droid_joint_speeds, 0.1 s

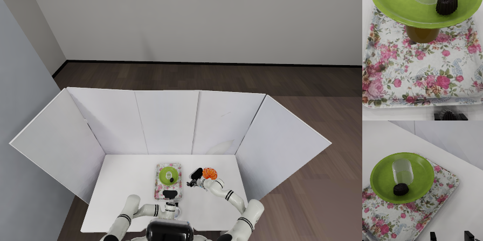R joints 38 80 -130 -88 -116 -44 183, 437 -136 138, 42 40 -82, 68 -74 -1, 46. L joints -61 -123 155 71 154 71 -275, 314 -2 17, 38 -1 -93, -2 -100 0, 32. Camera -51 -27 1339, 67 -2 -74, 0 -100 3

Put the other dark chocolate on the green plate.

[0.00, 0.00, 0.00, 0.00, 0.00, 0.00, 0.00, 0.24, 0.01, 0.00, -0.02, -0.01, 0.00, 0.00, 0.04, 0.76]
